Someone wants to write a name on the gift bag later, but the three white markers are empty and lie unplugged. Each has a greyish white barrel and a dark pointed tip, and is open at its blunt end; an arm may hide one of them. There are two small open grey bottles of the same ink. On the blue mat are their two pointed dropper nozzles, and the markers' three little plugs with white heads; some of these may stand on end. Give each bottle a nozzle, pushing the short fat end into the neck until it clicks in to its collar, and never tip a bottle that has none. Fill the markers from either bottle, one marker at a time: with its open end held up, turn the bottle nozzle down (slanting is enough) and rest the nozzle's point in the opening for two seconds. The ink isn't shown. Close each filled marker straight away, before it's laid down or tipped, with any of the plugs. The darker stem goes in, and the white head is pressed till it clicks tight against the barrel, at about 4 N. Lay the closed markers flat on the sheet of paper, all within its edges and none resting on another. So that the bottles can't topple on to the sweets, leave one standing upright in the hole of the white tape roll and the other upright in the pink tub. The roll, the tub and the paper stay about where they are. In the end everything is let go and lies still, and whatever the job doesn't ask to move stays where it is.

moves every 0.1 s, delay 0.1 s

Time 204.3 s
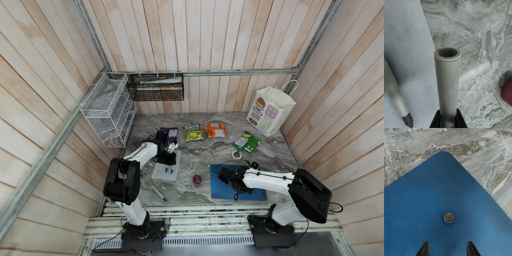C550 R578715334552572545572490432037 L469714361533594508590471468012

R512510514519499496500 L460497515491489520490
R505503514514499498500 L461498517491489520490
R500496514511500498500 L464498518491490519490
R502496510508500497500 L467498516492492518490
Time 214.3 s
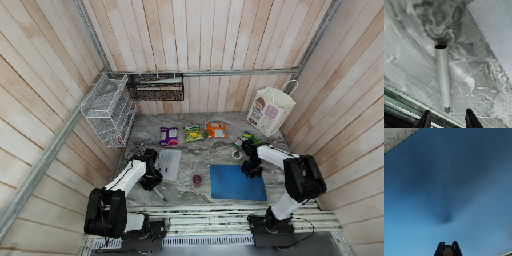C550 R580722342501599484584490447009 L449716324508599491568501573036

R500503492491497512492 L504506494501497499500
R502504493491497515492 L503502497
R503507493492497513492 L503502496
R502509492493497508492 L503502495
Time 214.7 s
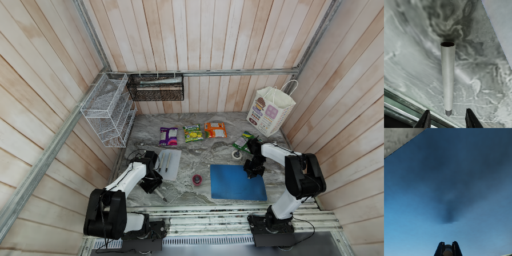C550 R581723343489597480585499447009 L449717323509599492566500575036

R499507492495496504492 L502502495
R498509491495497502492 L502501495
R499511491495498501492 L501501497
R500514491495499500492 L501501498
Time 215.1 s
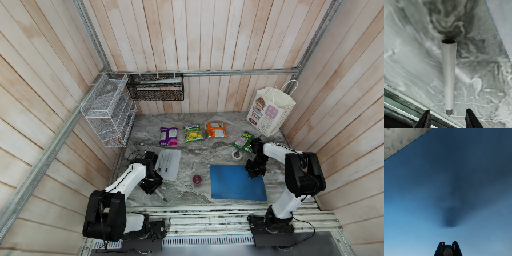C550 R581724343486597479586502449009 L450717322509599493566500575036

R500513490495499500492
R500510489495499500492
R500508489495499500492
R500507489495500500492
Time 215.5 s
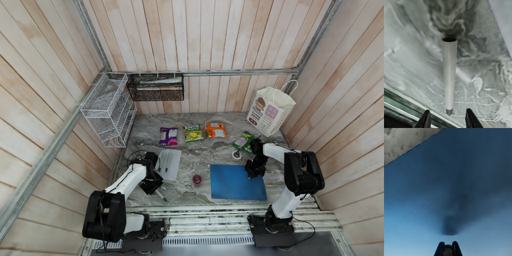C550 R581725344485597480586502450009 L450717322509599493566500575036

R501507488495500499492
R501507487494500499492
R501506489495500499492
R501504493496500499492
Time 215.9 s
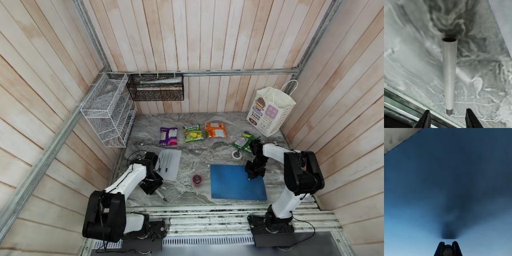C550 R581727342486596477586501450009 L450717322509599493566500575036

R501501495
R501500496
R501500497
R501500496
R500500497
R500500497
R500500497
R500500497
R500500497
R500500497
hold
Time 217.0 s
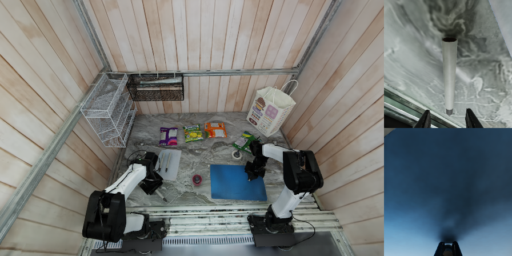C550 R581727341486596475586500450009 L450717322509599493566500575036

hold
hold
R500500503
R500500504
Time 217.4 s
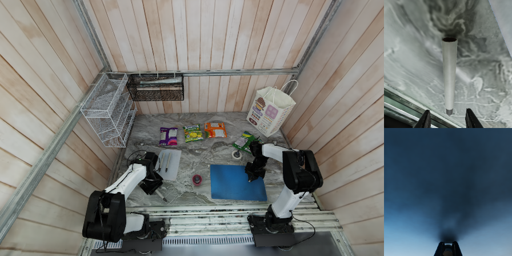C550 R581727340486595473586499450009 L450717322509599493566500575036

R500500504
R500500504503500500514
R500500504503500500514
R500500504502500500512
R499498506
R499498506
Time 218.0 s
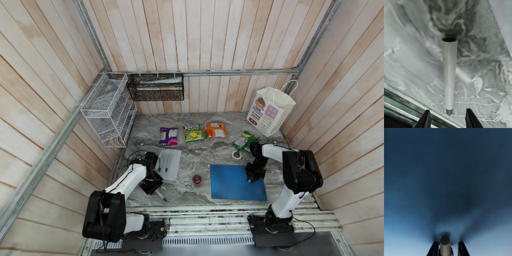C550 R581727339486595473586498450020 L450717322509599493566500575036

R500498506
R500488506504499501500
R500478506506498501500
R499474512513495501500
R499475516517492501500
R498483517520489500500
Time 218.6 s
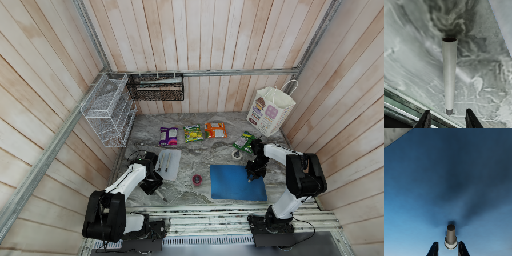C550 R581721343486598484587505452020 L450717322509599493566500575036

R498491518521488500500
R497496517521487500506
R496496520523487499507
R496494523525487499507
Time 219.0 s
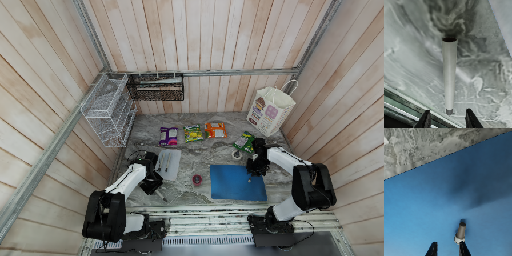C550 R580719347486599502592514463025 L450717322509599493566500575036

R495493525526487498500
R495492526526487498505
R495492528527487498500
R495491529528488497505
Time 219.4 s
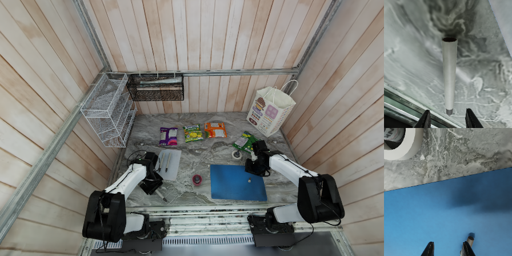C550 R578717351486596523595519477030 L450717322509599493566500575036

R495489530528488497500
R494486531529489497506
R494484532530489497500
R493482532531489496505
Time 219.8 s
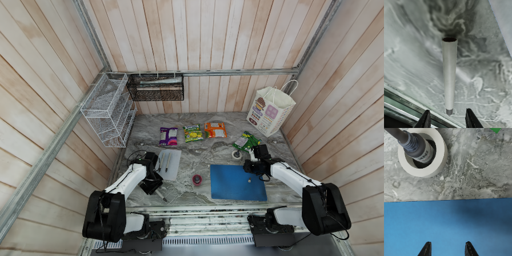C550 R576716356485589543597521492036 L450717322509599493566500575036

R493480533531490496500
R493477534532490495505
R493475535533491495500
R493473533533491495506
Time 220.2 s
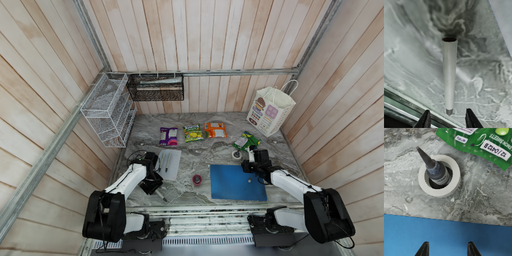C550 R575714362483577561598517505040 L450717322509599493566500575036

R493471532534492496500
R494475526534493496506
R495481521534493496500
R495490517533494495505
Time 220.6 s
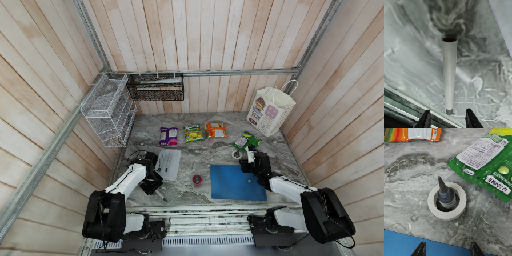C550 R573713365481563575598512515045 L450717322509599493566500575036

R496490517533495496500
R495480519530496497500
R496470523528497499500
R495464526525498501500
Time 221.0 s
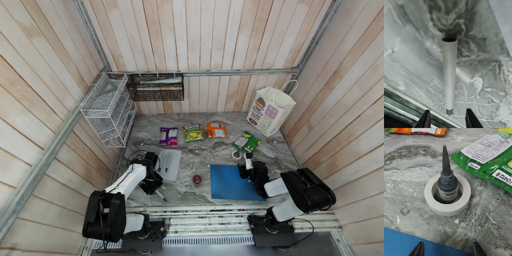C550 R573720365480553583598505521048 L450717322509599493566500575036

R496474521520499501500
R497483516515499500500
R497485515513499500500
R497486515513499500500
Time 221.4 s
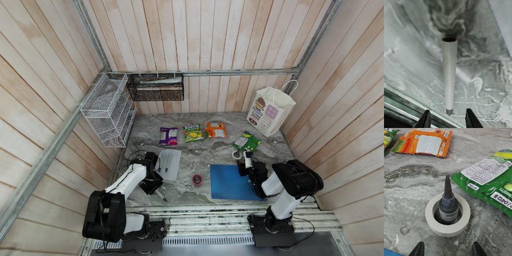C550 R572718369479542588597503522048 L450717322509599493566500575036

R497486515512499500500
R497485513511499500500
R497482510510499500500
R498483508509499500500
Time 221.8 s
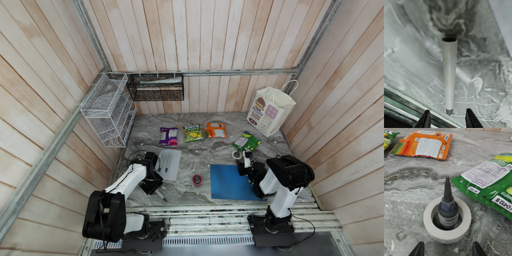C550 R572719371479539589597502522048 L450717322509599493566500575036

R498486507507499500500
R499488507507499500500
R499490506506500500500
R499493504504500500500
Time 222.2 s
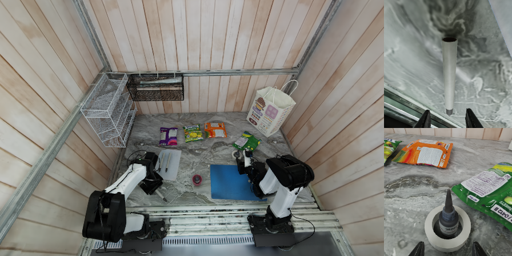C550 R571716373478534591597501523048 L450717322509599493566500575036

R500496501
hold
hold
hold
